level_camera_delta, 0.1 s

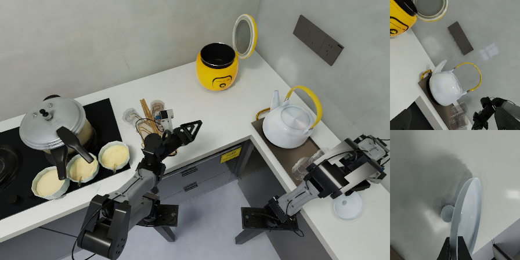R 565 826 247, 18 90 -39, 8 -41 -91, 9. L -8 668 452, 76 -7 65, 29 -86 -43, 92. Camera 900, -1 84 54, 100 1 0

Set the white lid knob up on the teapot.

R499481501500500500491 L514492510501507502493
